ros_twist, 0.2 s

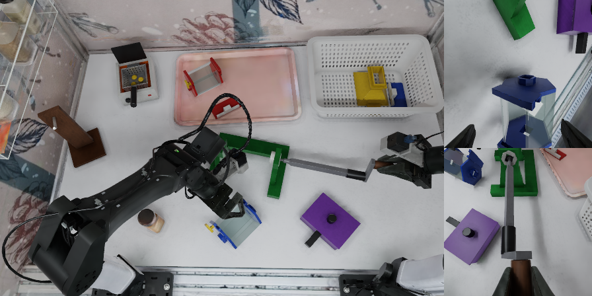R 263 -300 164, 17 70 -70, 97 -23 0, 21. L 193 61 91, -18 -46 -87, -63 -62 46, 90. Camera -11 7 905, 40 8 -91, 2 -100 -8

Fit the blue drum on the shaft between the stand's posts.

right_twist: {linear: {x: 0.000, y: 0.000, z: 0.000}, angular: {x: 0.00, y: 0.00, z: 0.00}}
right_gripper: {position: 0.010}
left_twist: {linear: {x: 0.005, y: -0.002, z: -0.001}, angular: {x: -0.03, y: -0.04, z: -0.01}}
left_gripper: {position: 0.091}
